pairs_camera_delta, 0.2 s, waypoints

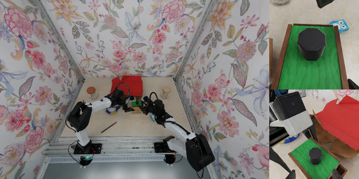R 55 125 819, -71 -26 66, 66 -57 49, 51. L -16 145 882, 81 32 49, 8 77 -64, 88. Camera 881, 0 -63 -78

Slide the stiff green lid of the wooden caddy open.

R: position x=-1 y=-7 z=-3 rotation rx=+1.7 ry=-0.2 rz=+0.8 | L: position x=+0 y=-1 z=+0 rotation rx=+0.4 ry=-0.6 rz=-0.2 grip=+1
